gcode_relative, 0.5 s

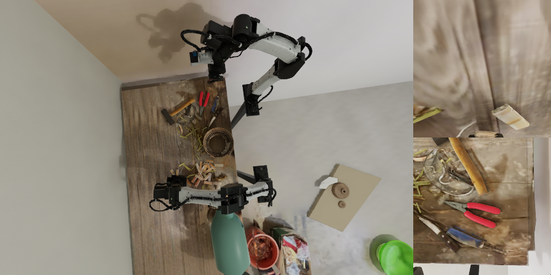R 272 -299 303, 43 1 -90, 3 -100 0, 94. L 493 172 29, 13 -33 -94, 98 -11 17, 14. Camera 313 93 960, -1 -14 -99, -100 9 0

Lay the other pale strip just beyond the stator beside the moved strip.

T2 G91 G1 X1.4 Y-0.2 Z-0.1 A0.0 B-0.2 C0.0 S43.8
